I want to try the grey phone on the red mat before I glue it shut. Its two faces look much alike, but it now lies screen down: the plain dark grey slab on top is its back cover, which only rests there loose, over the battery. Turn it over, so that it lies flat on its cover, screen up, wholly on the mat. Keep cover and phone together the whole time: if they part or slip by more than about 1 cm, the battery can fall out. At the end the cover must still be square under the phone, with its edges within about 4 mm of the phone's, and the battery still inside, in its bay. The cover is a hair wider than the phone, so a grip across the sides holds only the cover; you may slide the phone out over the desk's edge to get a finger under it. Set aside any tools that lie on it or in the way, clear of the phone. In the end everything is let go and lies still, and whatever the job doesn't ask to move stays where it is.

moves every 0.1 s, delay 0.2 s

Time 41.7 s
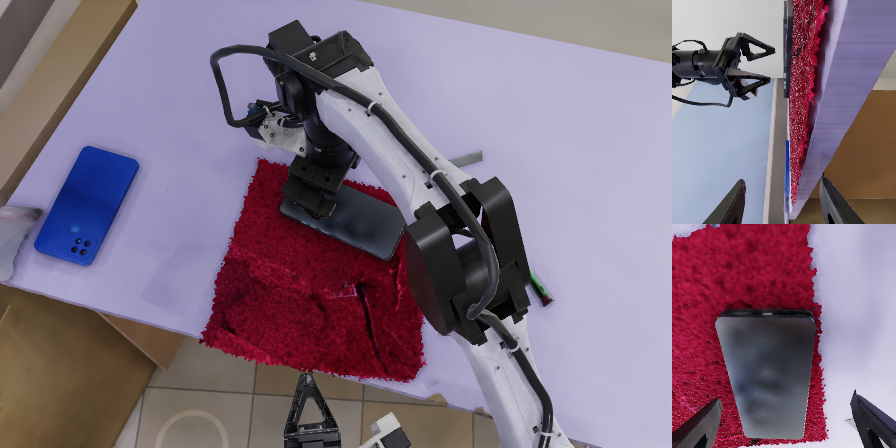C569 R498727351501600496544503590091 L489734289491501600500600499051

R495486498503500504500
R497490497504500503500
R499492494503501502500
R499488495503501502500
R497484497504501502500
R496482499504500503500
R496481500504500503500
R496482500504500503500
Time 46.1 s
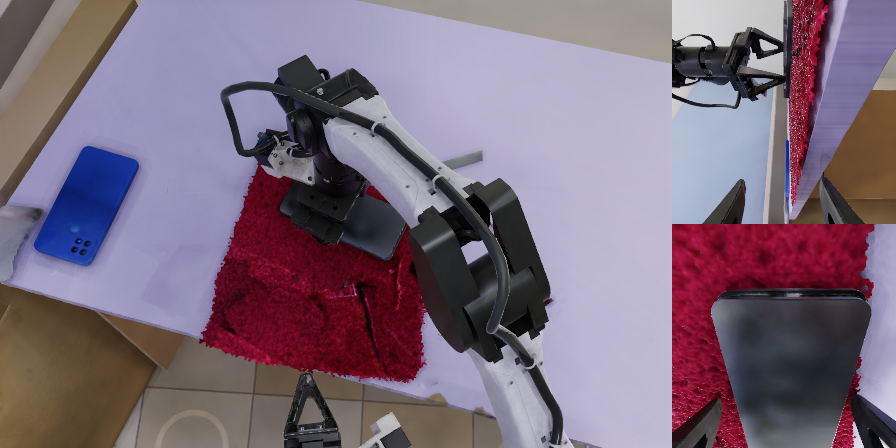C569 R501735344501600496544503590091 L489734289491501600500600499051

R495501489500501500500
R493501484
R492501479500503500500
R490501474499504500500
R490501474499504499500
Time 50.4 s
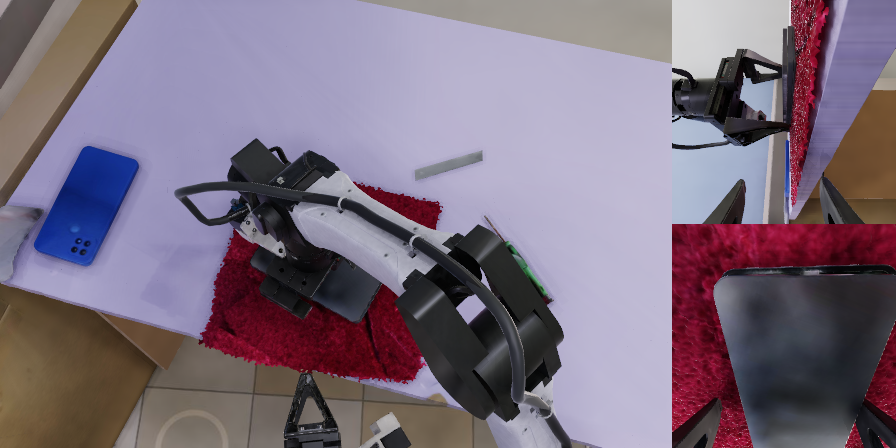C569 R492735321503600497551501586092 L489734289491501600500600499051

R493501484499504501500
R494501486499503500500
R494501488499503500500
R494502488
R495502489
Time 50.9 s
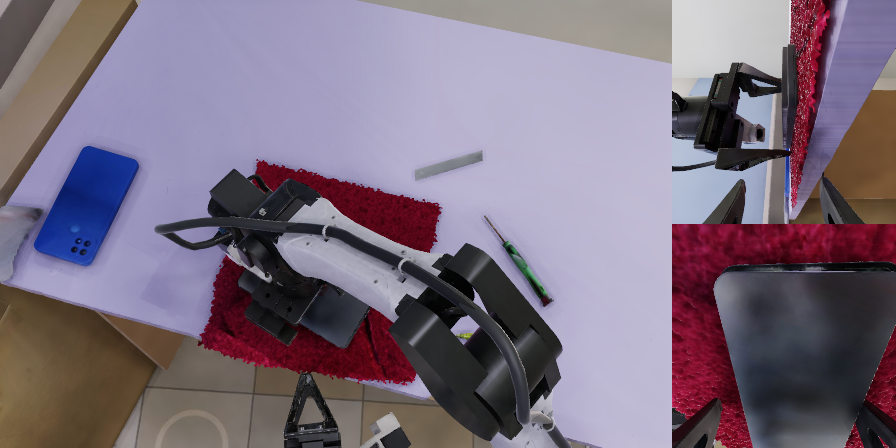C569 R488735314503600498554500584092 L489734289491501600500600499051

R497502493
R496501493499502501500
R496501492
R495502490
R495502490
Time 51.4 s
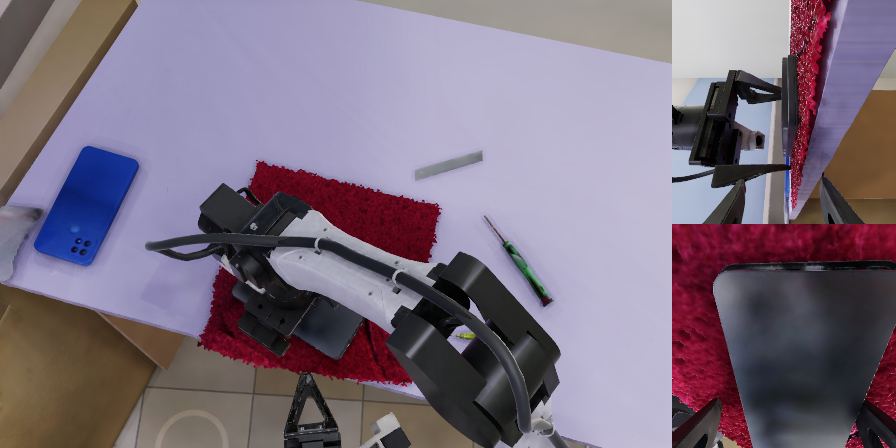C569 R487736311503600498555500584092 L489734289491501600500600499051

R497502493
R498501496
R499501498
R499501498
R499501498
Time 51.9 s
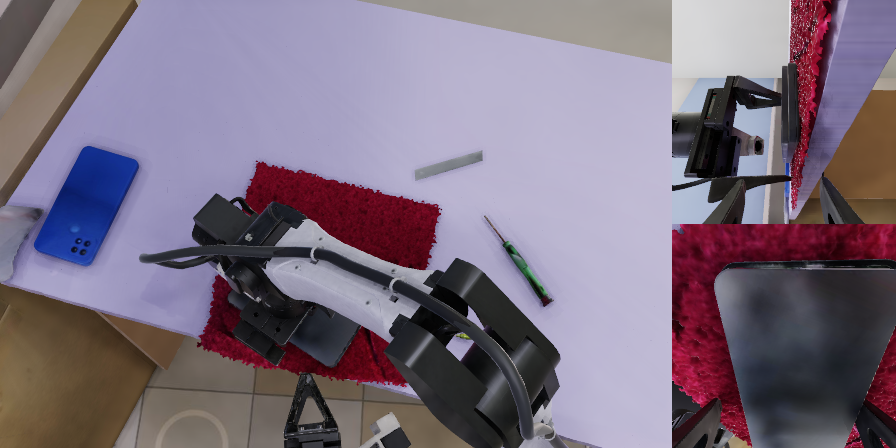C569 R486736309502600498556500583092 L489734289491501600500600499051

R499502498
R499502498
R499501498
R499501498
R499501498
R499501498
R499501498
R499501499
R497501495499501500500 L499503498
R495500491 L498505496
R494500487 L498505496
R493500486 L499504497
R494501485499502499500 L500502497
R494501486 L500502497
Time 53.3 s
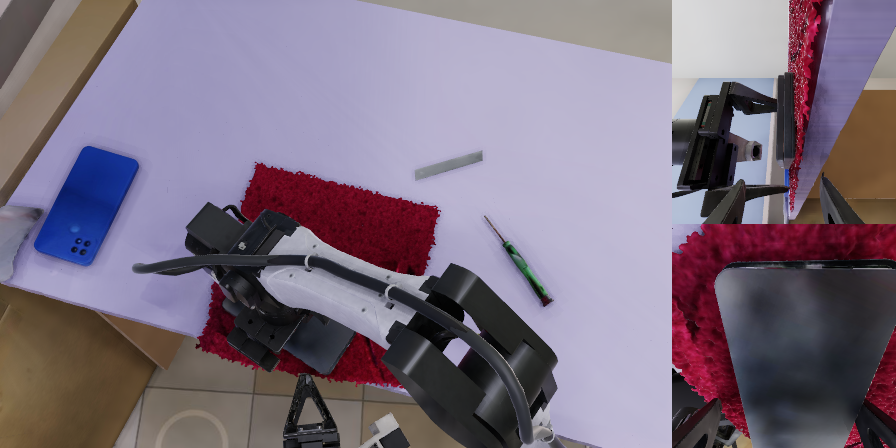C569 R484735306502600497556501583092 L489735289491501600499600499051

R495501488 L500502497
R497501490 L500502497
R498501492500502499500 L499502498
R498501492 L499502498
R498501492 L500501498
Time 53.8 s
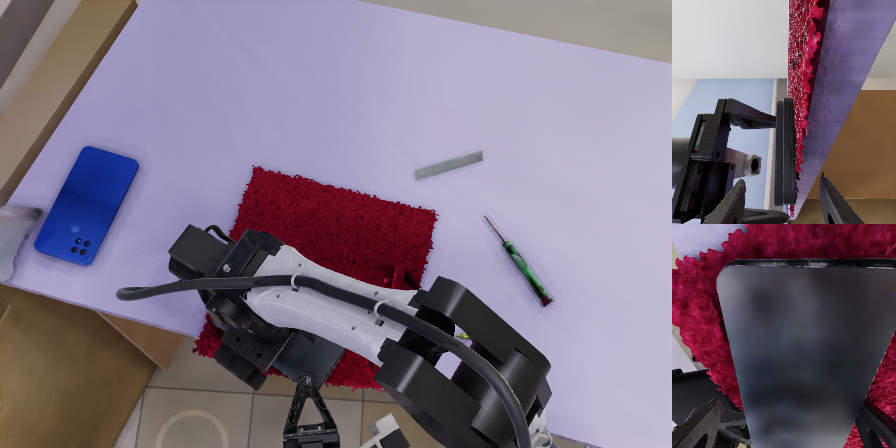C569 R481735301502600497557501582092 L489735289491501600499600499051

R498501492 L500501498
R499501495
R500501497
hold
hold
